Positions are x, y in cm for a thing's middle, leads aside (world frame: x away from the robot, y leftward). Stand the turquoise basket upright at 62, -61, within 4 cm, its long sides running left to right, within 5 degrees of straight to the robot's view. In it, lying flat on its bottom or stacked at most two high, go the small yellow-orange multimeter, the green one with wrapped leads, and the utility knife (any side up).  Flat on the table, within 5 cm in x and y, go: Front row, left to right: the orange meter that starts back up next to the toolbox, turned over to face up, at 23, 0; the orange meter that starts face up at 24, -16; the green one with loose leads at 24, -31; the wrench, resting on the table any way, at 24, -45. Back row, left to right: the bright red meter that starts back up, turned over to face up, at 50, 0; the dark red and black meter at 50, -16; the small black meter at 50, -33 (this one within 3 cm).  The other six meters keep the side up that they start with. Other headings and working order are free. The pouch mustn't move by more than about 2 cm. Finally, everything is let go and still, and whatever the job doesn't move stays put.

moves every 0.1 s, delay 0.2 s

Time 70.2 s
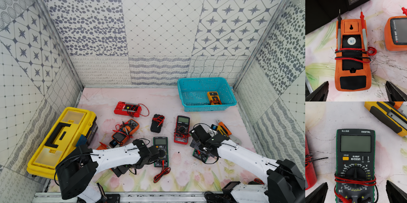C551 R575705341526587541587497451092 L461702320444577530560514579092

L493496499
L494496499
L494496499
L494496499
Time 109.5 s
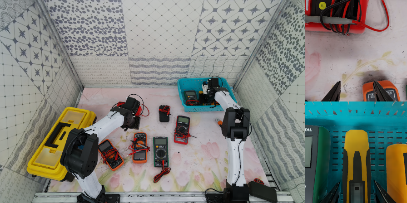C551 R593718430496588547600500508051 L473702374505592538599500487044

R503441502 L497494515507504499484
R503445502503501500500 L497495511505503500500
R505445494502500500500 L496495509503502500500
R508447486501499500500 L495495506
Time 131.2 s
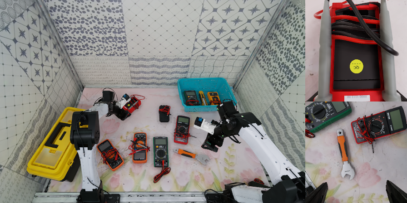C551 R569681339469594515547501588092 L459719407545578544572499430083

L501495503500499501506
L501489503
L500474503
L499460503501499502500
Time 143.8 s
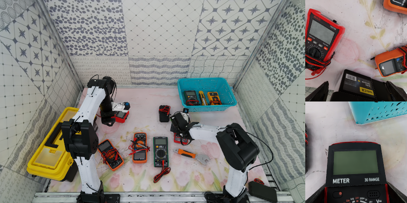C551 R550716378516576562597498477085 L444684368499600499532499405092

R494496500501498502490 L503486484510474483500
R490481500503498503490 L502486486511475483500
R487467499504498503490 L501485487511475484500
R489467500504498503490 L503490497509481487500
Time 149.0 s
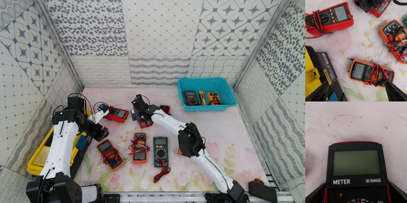C551 R485716404481577561595498531092 L440675348523592533583499444092

R494514492497495499500
R494512492497495499500
R494513492497495499500
R494509490497495499500
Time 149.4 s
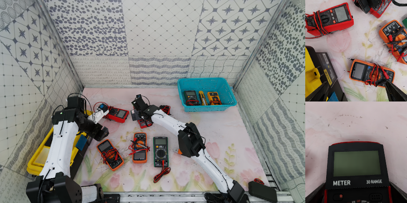C551 R485717404481577561595498531092 L440675348523592533583499444092

R495505488497495499500
R498496483497495499500
R500486479497495499500
R505469475498495500500
R509459473499495501500
R507460478500496502500
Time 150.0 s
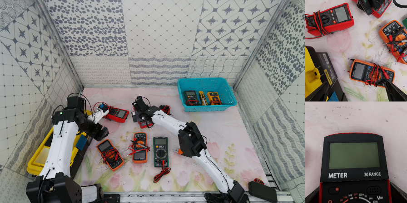C551 R487717401483579559595496532092 L440675348523592533583499444092

R513459482500496503500
R519465484500497502500
R525474482498497501500
R528475484498496501500
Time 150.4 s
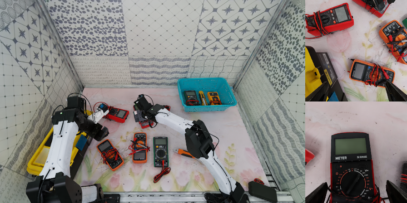C551 R492706394483579558594497533093 L440675348523592533583499444092

R532474487498496502500
R536474487498496502500
R523479491499496502500
R522480489499496502500
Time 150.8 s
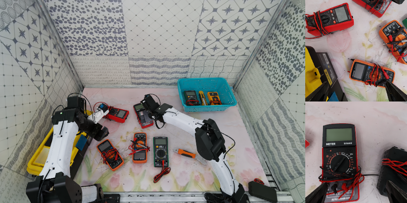C551 R504700390484581556595496532093 L440675348523592533583499444092

R525482486498495502500
R534484481496495501500
R524484487497495501500
R526482488498496501500
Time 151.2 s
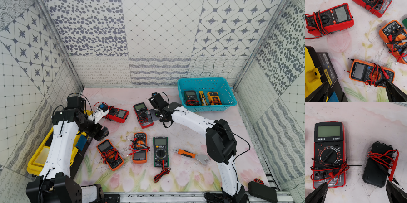C551 R513696387484582555595497532093 L440675348523592533583499444092

R528486484496495500500
R536488478495495499500
R526489482496495500500
R528487483496495500500
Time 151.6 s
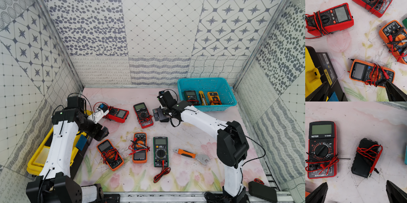C551 R522690385484582555595498532093 L440675348523592533583499444092

R529489481495495500500
R537490477493495499500
R528492480494495499500
R527491480495495499500
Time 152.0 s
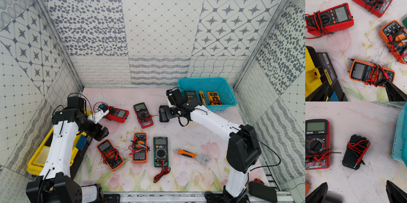C551 R532685383484583554595498531093 L440675348523592533583499444092

R528492478494494499500
R534493475493494499500
R534491477494495499500
R529492478495495499500
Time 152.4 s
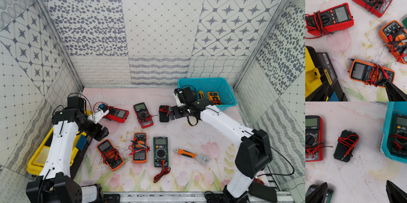C551 R542680380485584552595498531093 L440675348523592533583499444092

R521496479494494500500
R513502481494493500500
R511503482494494500500
R509503483495494500500
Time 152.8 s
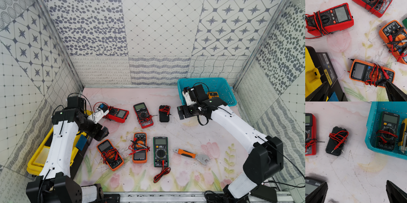C551 R551675378486585551595497531093 L440675348523592533583499444092

R506502484495494501500
R503505486496495501500
R500510487496495501500
R498513488497495501500
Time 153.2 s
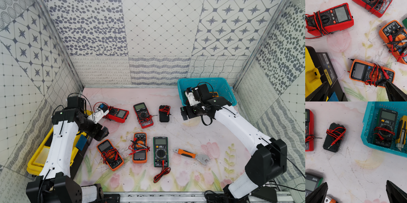C551 R554675377486586550595497532093 L440675348523592533583499444092

R498513490497496501500
R497509492499496502500
R496504495500496503500
R496502495500496503500
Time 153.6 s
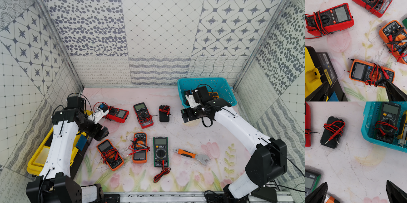C551 R555679375487587547595497532093 L440675348523592533583499444092

R496500495500496503500
R496500495500496503500
R496500495500496503500
R496501495500496502500
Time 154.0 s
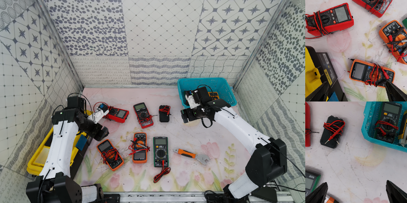C551 R555679375487587547595497532093 L440675348523592533583499444092

R496501494500496502500
R497501494500496502500
R497501494500496502500
R497500494500496502500
R497500494500496502500
R497500494500496502500
R497500494499496502500
R497500494499496502500
R497500494499496502500
R497500494499496502500
R497500494500496502500
R497500494500497502500
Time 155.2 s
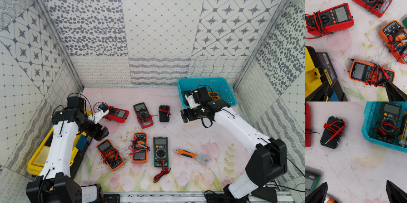C551 R555679375486587547594497533093 L440675348523592533583499444092

R498500496
R498501498
R498502498
R498502499
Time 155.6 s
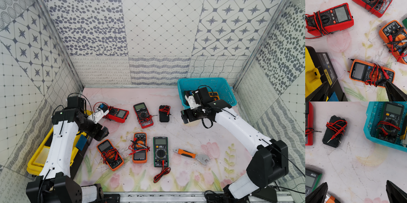C551 R554679374485587547594498534093 L440675348523592533583499444092

R498501499
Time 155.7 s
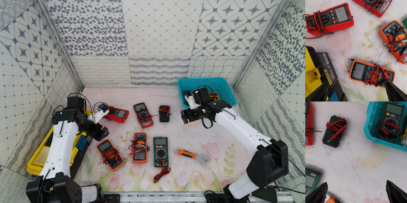C551 R554679374485587547594498534093 L440675348523592533583499444092

done
